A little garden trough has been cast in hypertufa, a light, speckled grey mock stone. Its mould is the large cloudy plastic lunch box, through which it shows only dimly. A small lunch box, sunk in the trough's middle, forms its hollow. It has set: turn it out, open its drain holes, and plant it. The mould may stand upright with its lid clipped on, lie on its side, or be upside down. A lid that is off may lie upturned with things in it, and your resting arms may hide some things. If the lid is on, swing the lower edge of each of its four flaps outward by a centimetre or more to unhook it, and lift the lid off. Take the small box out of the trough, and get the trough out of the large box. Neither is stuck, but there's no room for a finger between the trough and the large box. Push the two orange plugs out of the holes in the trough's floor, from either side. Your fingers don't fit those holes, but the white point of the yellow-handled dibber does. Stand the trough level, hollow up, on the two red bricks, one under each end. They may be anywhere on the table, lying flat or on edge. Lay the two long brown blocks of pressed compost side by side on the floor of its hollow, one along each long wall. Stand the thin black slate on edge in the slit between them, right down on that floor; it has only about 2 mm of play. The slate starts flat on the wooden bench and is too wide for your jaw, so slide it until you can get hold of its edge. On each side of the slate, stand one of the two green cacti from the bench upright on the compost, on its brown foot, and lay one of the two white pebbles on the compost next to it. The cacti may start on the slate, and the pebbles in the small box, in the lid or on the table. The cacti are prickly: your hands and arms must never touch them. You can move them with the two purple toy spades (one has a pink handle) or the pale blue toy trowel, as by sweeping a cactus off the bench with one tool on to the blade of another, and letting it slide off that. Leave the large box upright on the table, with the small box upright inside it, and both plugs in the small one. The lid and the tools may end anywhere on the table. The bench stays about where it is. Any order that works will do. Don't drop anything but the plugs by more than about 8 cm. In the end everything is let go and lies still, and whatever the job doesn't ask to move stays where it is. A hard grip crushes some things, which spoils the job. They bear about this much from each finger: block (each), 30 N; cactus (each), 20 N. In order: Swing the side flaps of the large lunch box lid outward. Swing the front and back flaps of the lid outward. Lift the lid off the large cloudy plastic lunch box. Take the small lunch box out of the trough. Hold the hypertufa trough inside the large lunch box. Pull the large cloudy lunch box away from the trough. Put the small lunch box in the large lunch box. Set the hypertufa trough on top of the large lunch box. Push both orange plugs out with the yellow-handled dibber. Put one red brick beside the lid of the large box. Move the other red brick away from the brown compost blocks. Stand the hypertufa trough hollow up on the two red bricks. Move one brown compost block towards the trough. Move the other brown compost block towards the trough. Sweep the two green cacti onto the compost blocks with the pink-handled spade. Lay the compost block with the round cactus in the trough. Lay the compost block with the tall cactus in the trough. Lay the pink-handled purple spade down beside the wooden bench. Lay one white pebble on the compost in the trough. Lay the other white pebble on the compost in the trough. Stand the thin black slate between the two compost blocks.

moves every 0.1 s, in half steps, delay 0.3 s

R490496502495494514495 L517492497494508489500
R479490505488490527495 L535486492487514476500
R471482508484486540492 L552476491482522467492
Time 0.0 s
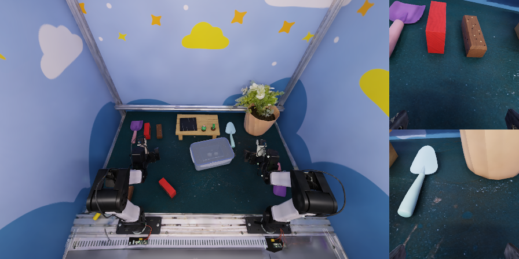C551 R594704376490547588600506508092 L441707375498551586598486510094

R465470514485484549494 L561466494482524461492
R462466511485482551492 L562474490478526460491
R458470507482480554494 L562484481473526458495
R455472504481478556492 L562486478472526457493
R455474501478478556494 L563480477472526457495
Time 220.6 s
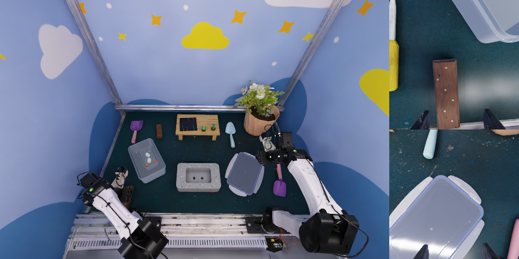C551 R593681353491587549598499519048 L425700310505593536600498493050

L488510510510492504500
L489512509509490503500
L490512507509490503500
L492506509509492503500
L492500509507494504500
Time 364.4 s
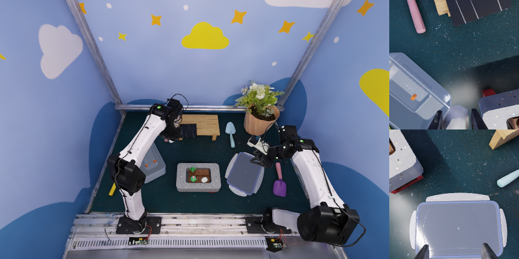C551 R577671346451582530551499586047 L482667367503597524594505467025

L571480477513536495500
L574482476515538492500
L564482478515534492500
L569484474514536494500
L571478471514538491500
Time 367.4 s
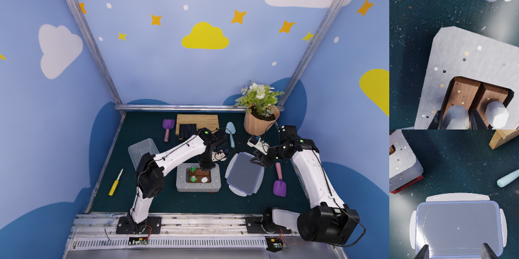C551 R577671346451582530551499586047 L521687337506600500529498404025

L508472494505504491500
L505474494505504494500
L504484496
L501494499
hold
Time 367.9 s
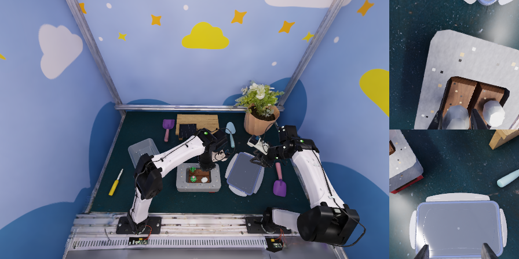C551 R577671346451582530551499586047 L521684336509600502527499404025

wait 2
L500510506
L500520506
L502526507
L499530507
L499526507
L499526507
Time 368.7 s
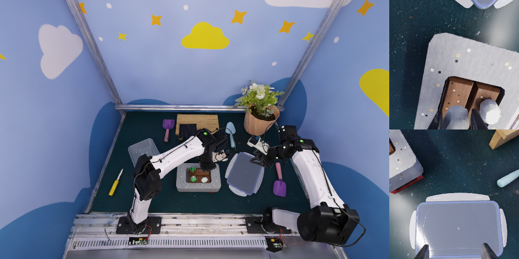C551 R577671346451582530551499586047 L522685336510599502526499403025

L499526507
L499526507
L499522507
L497516506
L497512506
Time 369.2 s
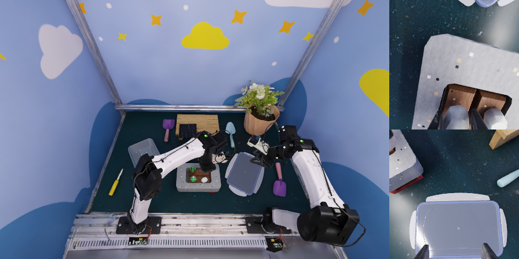C551 R577671346451582530551499586047 L522689336510599502526499403025

L495510506500498500514
L493510504499498501509
L494510503
L496506502
L497506500
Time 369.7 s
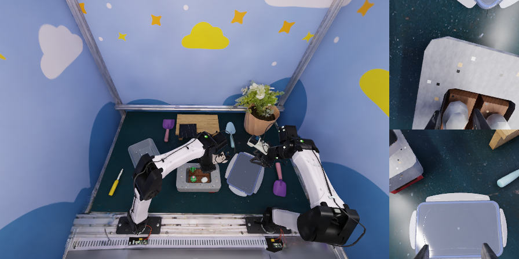C551 R577671346451582530551499586047 L523690336510599502526500403036

L497506500
L499504501
hold
hold
hold
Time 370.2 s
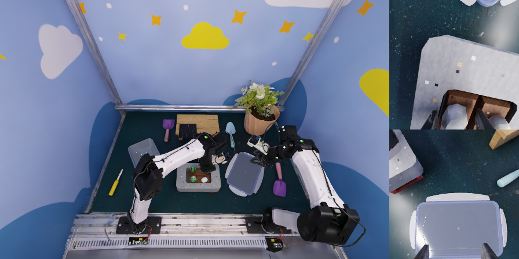C551 R577671346451582530551499586047 L522690336510599502526499403035

hold
L499468504
L500436506
L508424527513504498500
L507440542521508501500
L500482561530510506507
L498504581536512509507
L501510569530510506500
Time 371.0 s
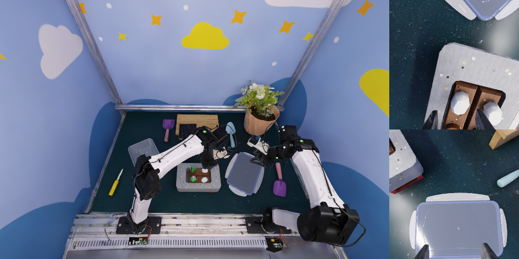C551 R577671346451582530551499586047 L525678340516598509525504403035

L501516581537512505505
L500522588541514503505
L501516572534512502500
L495500581542512496505
L491488588549514491505
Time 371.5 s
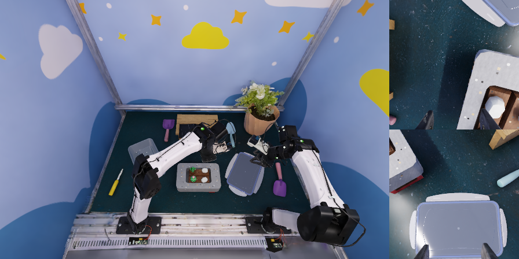C551 R577671346451582530551499586047 L524680351514596525518522404045

L492486570542512493500
L487484578546512491505
L486484585552514488505
L487484567544512492500
L481484573548512490505
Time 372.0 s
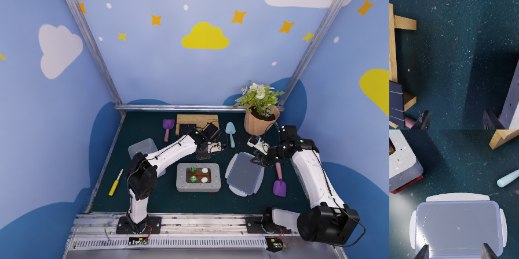C551 R577671346451582530551499586047 L519685363516590541511540409052

L481482578556516487505
L484480561546514489500
L478478570549514489500
L481474576558516485500
L485474557548514487500
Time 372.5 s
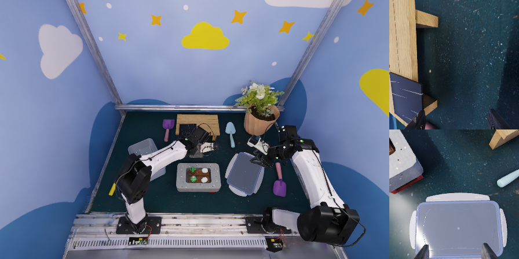C551 R577671346451582530551499586047 L510692372520580557504557418059

L478476559551514487500
L482468566556520484500
L487468551549516486500
L489470556548516487500
L502466559549518486500
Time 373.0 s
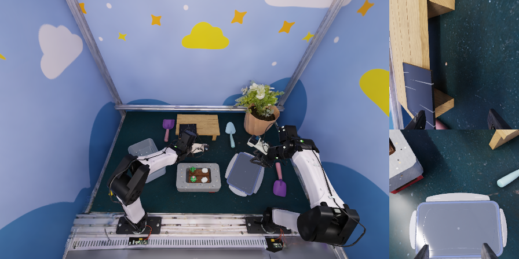C551 R577671346451582530551499586047 L502697381527565571500574432059

L509474546539516487500
L513494545527510492500
L524494542518508492500
L530494542514506494500
L524484536513504493500
